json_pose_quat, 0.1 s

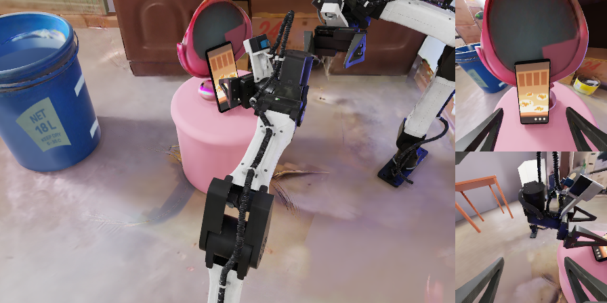R 204 -143 402, -28 95 -13, 94 25 -21, 93. L 335 -2 360, 96 -16 -21, -18 -98 -7, 93. Camera -153 517 865, 49 -48 -73, -70 -71 0
{"right": {"position": [0.204, -0.143, 0.402], "rotation": [0.568, -0.513, -0.550, -0.335], "gripper": 0.093}, "left": {"position": [0.335, -0.002, 0.360], "rotation": [0.028, 0.773, -0.091, 0.628], "gripper": 0.093}}

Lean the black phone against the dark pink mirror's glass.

{"right": {"rotation": [0.568, -0.514, -0.549, -0.334], "gripper": 0.094}, "left": {"position": [0.333, -0.001, 0.359], "rotation": [0.026, 0.774, -0.087, 0.627], "gripper": 0.094}}
